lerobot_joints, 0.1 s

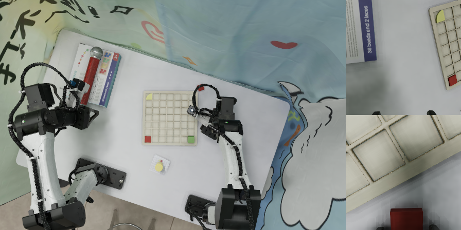R joints 15 108 66 -43 -10 -63, 326 -112 14, 4 19 -98, 98 -20 0, 37. L joints 33 76 67 -76 26 29, 230 293 172, 31 -33 -89, 0 -94 34, 39. Camera 272 18 1034, 4 1 -100, 31 -95 0
{"right_j1.pos": 15.0, "right_j2.pos": 107.9, "right_j3.pos": 66.4, "right_j4.pos": -43.5, "right_j5.pos": -10.0, "right_j6.pos": -63.1, "right_grip.pos": 40, "left_j1.pos": 33.3, "left_j2.pos": 75.9, "left_j3.pos": 67.0, "left_j4.pos": -76.2, "left_j5.pos": 26.1, "left_j6.pos": 29.0, "left_grip.pos": 42}

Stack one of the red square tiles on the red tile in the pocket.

{"right_j1.pos": 15.2, "right_j2.pos": 108.3, "right_j3.pos": 66.5, "right_j4.pos": -43.7, "right_j5.pos": -9.6, "right_j6.pos": -63.4, "right_grip.pos": 30, "left_j1.pos": 33.3, "left_j2.pos": 75.9, "left_j3.pos": 67.0, "left_j4.pos": -76.2, "left_j5.pos": 26.1, "left_j6.pos": 29.0, "left_grip.pos": 42}
